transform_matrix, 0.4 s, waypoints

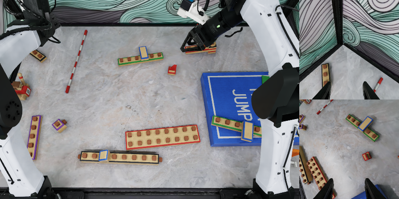R 454 -112 202, 6 61 -79, 78 -52 -35, 51. L 582 400 180, 70 48 -53, 61 -79 8, 51. Camera -3 7 717, 45 0 -89, 0 -100 0
right matrix: 0.626 0.778 0.055 0.454 0.594 -0.522 0.612 -0.112 0.505 -0.350 -0.789 0.202; gripper: 0.051
left matrix: 0.380 0.610 0.696 0.582 0.381 -0.788 0.483 0.400 0.843 0.081 -0.532 0.180; gripper: 0.051

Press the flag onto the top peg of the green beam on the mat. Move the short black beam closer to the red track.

right matrix: 0.251 0.967 0.052 0.483 0.911 -0.254 0.324 -0.107 0.327 -0.034 -0.945 0.087
left matrix: 0.294 0.804 0.516 0.550 0.412 -0.594 0.691 0.460 0.862 0.009 -0.506 0.036; gripper: 0.052
